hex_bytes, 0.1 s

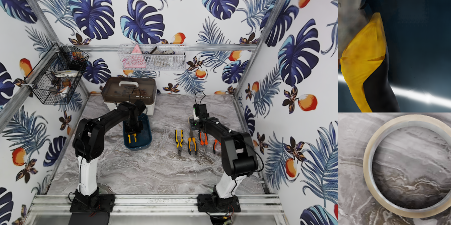R 164 810 542, -7 83 55, 99 0 13, 32. L -207 833 485, -8 100 1, 97 7 25, 13. Camera 882, 0 79 62, 100 0 0

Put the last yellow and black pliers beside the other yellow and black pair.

800800800800800800A907D785A77C7F47FB825FFF
